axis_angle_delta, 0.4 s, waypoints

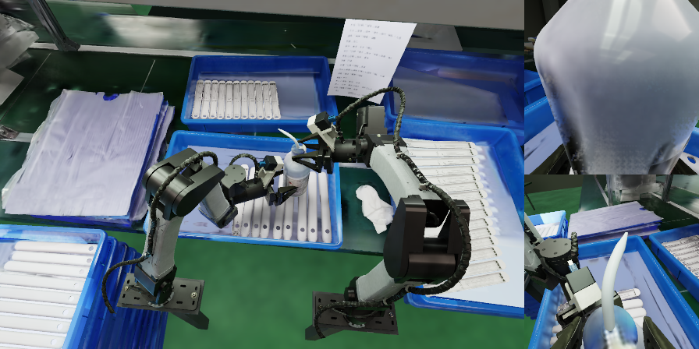R 336 -74 256, 14 94 -31, 98 -17 -8, 52. L 326 -69 137, 42 -91 -5, -90 -42 9, 70. Camera -130 -13 874, 53 3 -85, 9 -100 2

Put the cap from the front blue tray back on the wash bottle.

right position: 0.0 0.0 0.0; rotation: 0.00 -1.00 0.08 0.3; gripper: 5.2
left position: 0.0 0.0 -0.2; rotation: 0.55 0.83 -0.09 0.9; gripper: 3.0
